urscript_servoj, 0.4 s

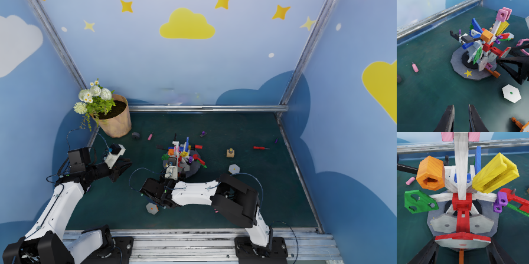R joints 70 115 75 -25 62 63, 287 42 120, 90 -11 -43, -13 -99 -1, 53. L joints 13 62 39 -26 50 40, 286 238 189, 59 -65 -47, -74 -67 0, 19. Camera -122 -54 889, 63 0 -77, 0 -100 0
servoj([1.2203, 2.0103, 1.3130, -0.4297, 1.0752, 1.0924]) # right
rq_move(110) # right
servoj([0.2267, 1.0756, 0.6782, -0.4465, 0.8737, 0.7059]) # left
rq_move(204) # left

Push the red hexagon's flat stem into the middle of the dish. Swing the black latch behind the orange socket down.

servoj([1.2043, 2.0109, 1.3097, -0.3821, 1.0648, 1.0442]) # right
rq_move(221) # right
rq_move(205) # left
